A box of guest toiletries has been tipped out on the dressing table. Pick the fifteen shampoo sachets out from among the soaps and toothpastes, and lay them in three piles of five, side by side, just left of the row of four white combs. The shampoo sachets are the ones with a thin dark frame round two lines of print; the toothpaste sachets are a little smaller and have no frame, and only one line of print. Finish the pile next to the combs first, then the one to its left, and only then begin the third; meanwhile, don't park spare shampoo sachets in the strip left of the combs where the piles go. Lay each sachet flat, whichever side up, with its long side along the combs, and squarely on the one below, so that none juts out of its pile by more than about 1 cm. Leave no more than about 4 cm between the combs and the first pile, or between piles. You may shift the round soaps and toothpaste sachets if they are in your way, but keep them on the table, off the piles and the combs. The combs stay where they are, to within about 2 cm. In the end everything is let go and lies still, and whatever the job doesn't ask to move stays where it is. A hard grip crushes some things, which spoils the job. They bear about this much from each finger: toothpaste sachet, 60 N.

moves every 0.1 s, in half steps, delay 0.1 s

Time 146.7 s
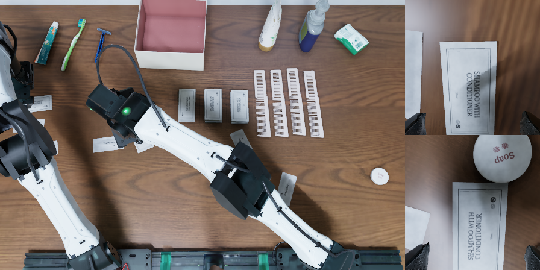C571 R461712326488596524592502540064 L385710350483598497487501599062

R504538499
R504534499
R506534497
R506536497497500494500
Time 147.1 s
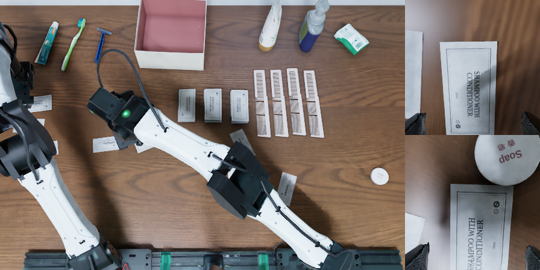C571 R460715326487596525592502540064 L385710350483598497487501599062

R508536497495500495500
R504528497
R504520499
R502514500
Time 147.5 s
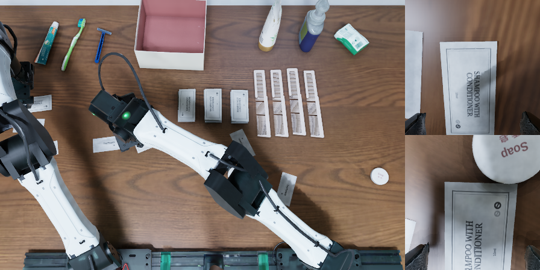C571 R461718326489597524592501540064 L385710350483598497487501599062

R502512500
R502512500
R502512500
R502510500
R502508500
R500504500
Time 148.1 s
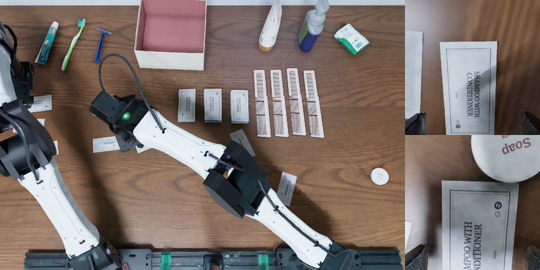C571 R461719326490597523592500540064 L385710350483598497487501599062

hold
hold
R500502500500500500476
R500502500500500500476
R500502500500500500489
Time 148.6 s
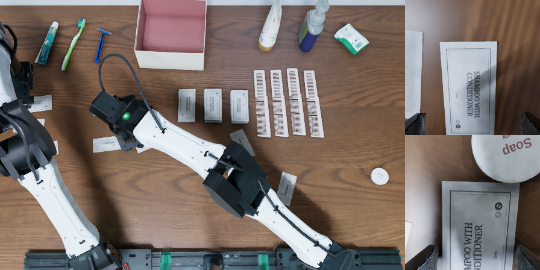C571 R461719326490597523592500540046 L385710350483598497487501599062

R502502498500500498495
R502502498500500498495
R502502500500500500494
R496472503503502504504 L500518498
R493444505506500509500 L501534496
R489420508508500513500 L505546491
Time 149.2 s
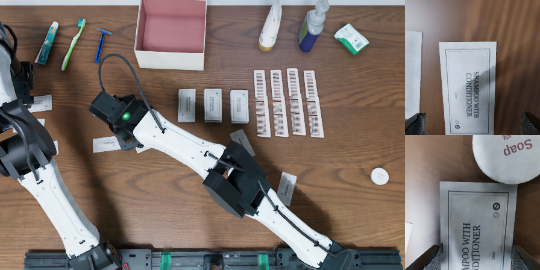C571 R461719326489597523592500540046 L384712350482598498487500599062

R493412505508502511500 L508544486
R494402503506502509500 L505536491
R496392511508510513500 L505528491
R493388517511516516500 L503524493
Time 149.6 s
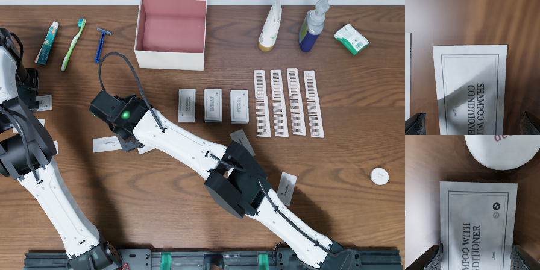C571 R462715325491597522592499540046 L385718349483598497487501599062

R515402526508522513500 L503518493
R529404540510526510500 L503512493
R546414553510530509500 L505512493
R558420565510532509500 L505512493
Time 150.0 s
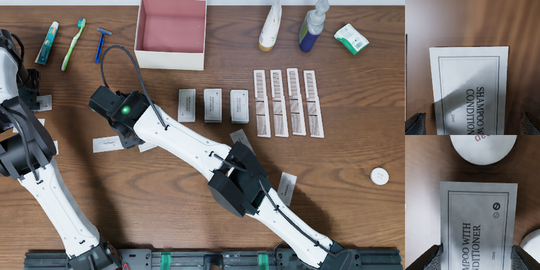C571 R467712326496598520594498533046 L385719349483598497487501599062

R562422568510532509500 L505512493
R564422566512530508500 L503510493
R563426560512528510500 L503506495
R564432556512528508500 L502502498
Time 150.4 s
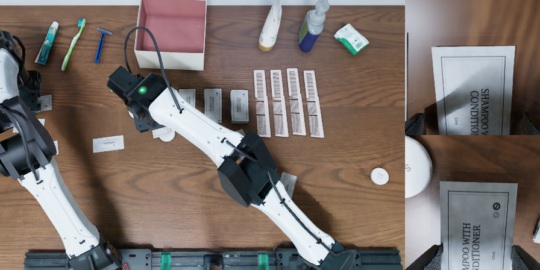C571 R478711335499598520598497520046 L385720349483598496487502599062

R564440556512528508500
R565450558512528508500
R546450541512520508500
R539452536511518506500
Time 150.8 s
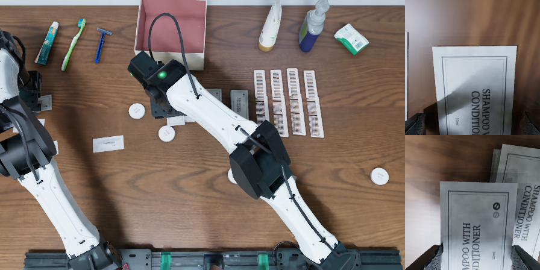C571 R488712343502598520600497508046 L385720349483598496487502599062

R534452533513518506500
R523450527514514508500
R522452525513514506500
R518452523513514506500
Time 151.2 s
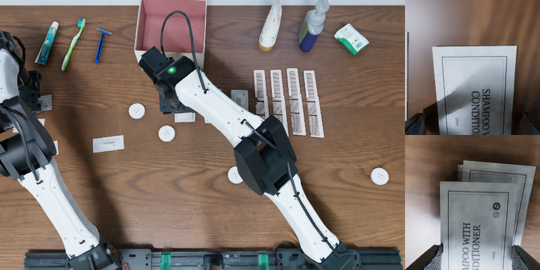C571 R492714345503598520600497504046 L385720349483598496487501599062

R512448520514512508500
R509446517514510508500
R507440515511508506500
R505438515511508506500
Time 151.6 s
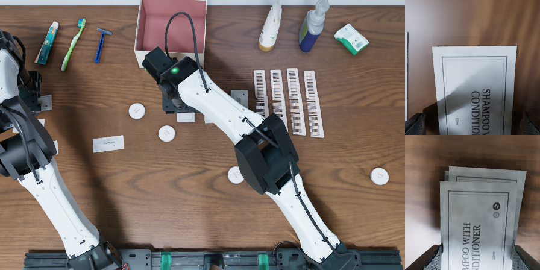C571 R493715345503598520600497502046 L385720349483598496487501599062

R503438516514508508500
R501438518514508508500
R503454516511506506500
R502482512509504505500
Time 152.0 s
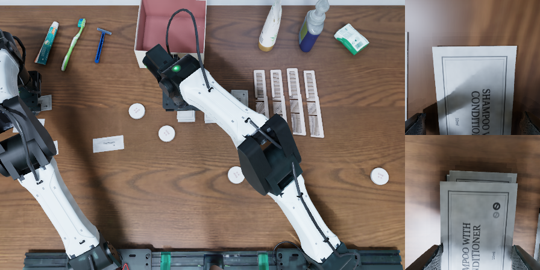C571 R493711346502597523600498500046 L385720349483598496487501599062

R501510506
R506526497
R505526493
R503524495
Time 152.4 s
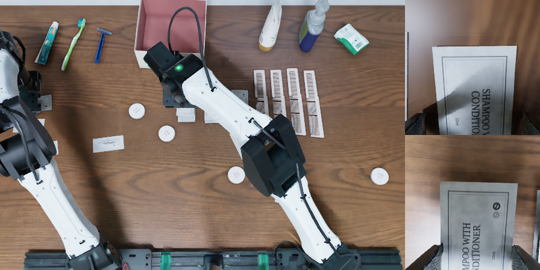C571 R493710348500597526600500499046 L385720349483598496487501599062

R504522497
R503524495
R503518495
R503514495
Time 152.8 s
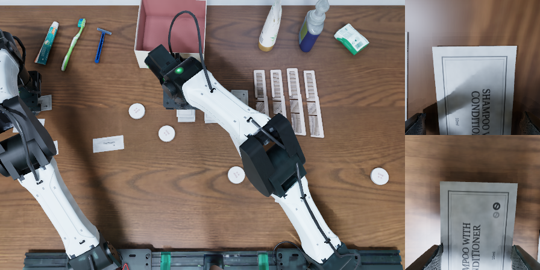C571 R493712348500597526600501499046 L385720349483598496487501599062

R502510498
R502508498
R502508498
R502508498
R502508498
R502508498
R502506498
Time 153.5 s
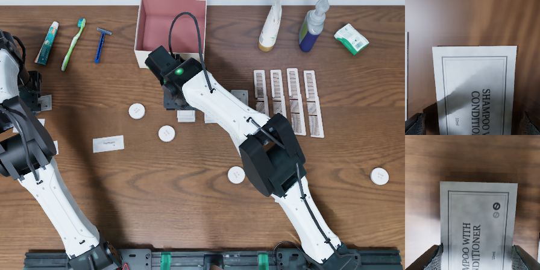C571 R493713348500597526600500499046 L385720349483598496487501599062

R502506498
R500504498
hold
hold
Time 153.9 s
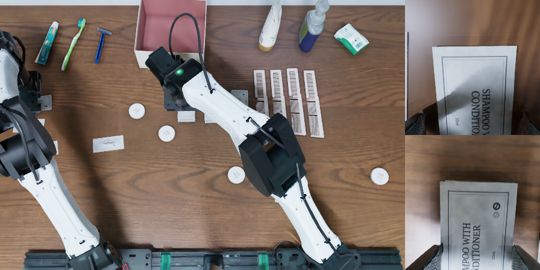C571 R493714347501597526600500499046 L385720349483598496487501599062

hold
R500502500498500500516 L500502500500500500479
R500502500498500500516 L500502500500500500479
R498500500500500500510 L500500500500500500489
L500500500500500500495
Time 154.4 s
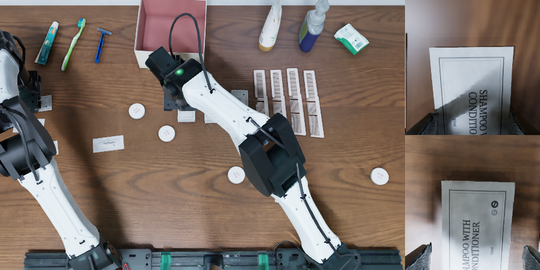C571 R493714347501597526600500499061 L385720349483598497487501599046

L500500500500500500495
L500500500500500500495
R495458505507500505500 L495460509509500505505
R491418510512500512500 L493418515518500509500
R491408508512500510500 L492408514515502507500
R493406507508500509500 L493402515511504506500
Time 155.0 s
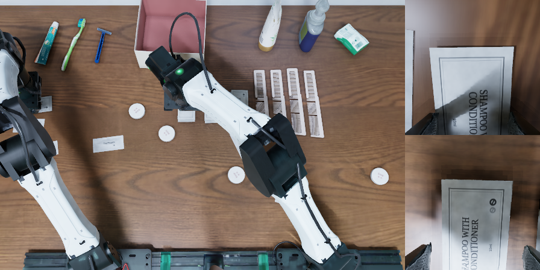C571 R494710347500596526600501499061 L385717348482598497487501599046

R512428498503500504500 L501404516509516505500
R531454489498500500500 L504408522509528505500
R554476481496500499500 L526416520509538503500
R572490471494498499500 L545418525511542504500
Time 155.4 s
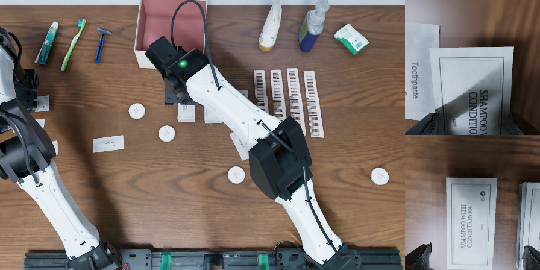C571 R497702346501597526600500497061 L387712345484599493494506600046

R576498469494496499500 L569428527513546504500
R575500465494492501500 L587448522511548502500
R569496464494492503500 L588460517510546500500
R569492462496490503500 L586464516508546501500
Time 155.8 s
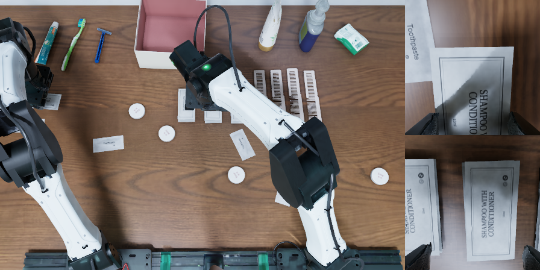C571 R511704341503597523600498495061 L400708346483599496516506598046

R567490464497490505500 L586460518510544500500
R569490464497490505500 L587458520512544500500
R569492464497490505500 L587458520514544500500
R569494464496490503500 L587460520514544498500
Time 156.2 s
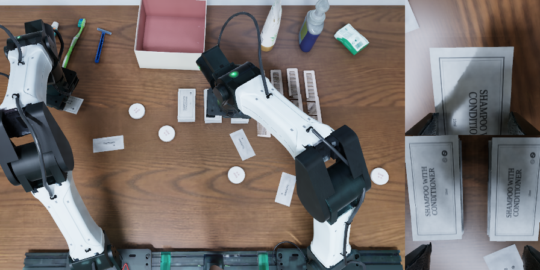C571 R524703336503598522600498495061 L414708345483599499537507593046

R567496462494490503500 L589460519514544498500
R565496463495490505500 L590462519514544498500
R567498464497488505500 L590462519512544498500
R567496464497488505500 L590462519511544496500
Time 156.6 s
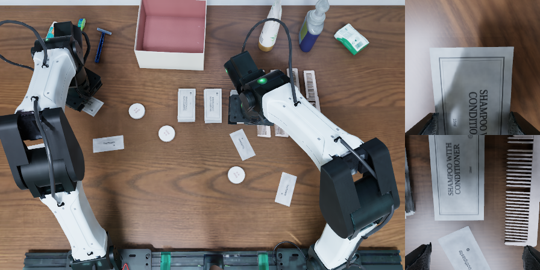C571 R535702332503598520600498495061 L426708345484599502553507584046

R565498463497488505500 L591464521513544496500
R563498463497488505500 L592464519513542496500
R563500463497488505500 L592462519513542496500
R565500463497488505500 L594462518513544496500
